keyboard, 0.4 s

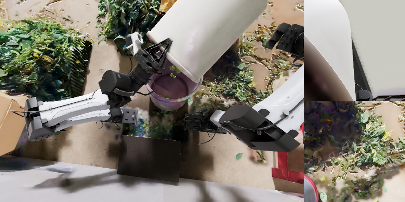R 401 406 265, 24 88 42, 87 -1 -48, 95. L 25 334 248, 69 -47 55, -37 -88 -29, 5. Camera 916, -6 97 24, 100 6 0

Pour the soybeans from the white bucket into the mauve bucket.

L> a23 r25 s16 i8 l12 x5
